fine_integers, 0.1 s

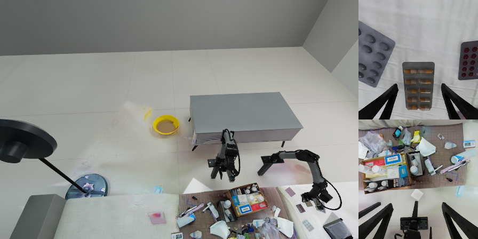R 273 -323 310, 47 0 -88, -2 -100 -1, 93. L 402 420 8, 19 2 -98, 10 -100 0, 82. Camera 758 -725 1601, -65 4 -76, 6 100 0
27251,-32309,30992,-30395,287,-7631,9312,40214,42026,786,-31130,-1516,-3047,8224

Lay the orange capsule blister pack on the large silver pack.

27248,-32307,30994,-30394,286,-7630,9316,40091,42067,390,-31108,-1515,-2888,7730
